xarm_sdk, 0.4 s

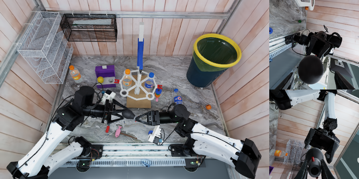R 94 -1 292, -8 99 8, -30 -10 95, 20. L 111 68 317, 0 -95 -32, 17 -32 93, 66. Camera -130 20 947, 50 -1 -86, -1 -100 1
right.set_servo_cartesian([94.2, -1.0, 292.3, 85.2, 17.9, -176.8])
right.set_gripper_position(185)
left.set_servo_cartesian([111.4, 67.7, 317.5, 109.1, 9.3, 2.9])
left.set_gripper_position(622)

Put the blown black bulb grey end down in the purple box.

right.set_servo_cartesian([94.2, -1.0, 291.7, 85.4, 17.8, -176.8])
right.set_gripper_position(128)
left.set_servo_cartesian([115.0, 51.1, 306.9, 108.8, 8.9, 3.3])
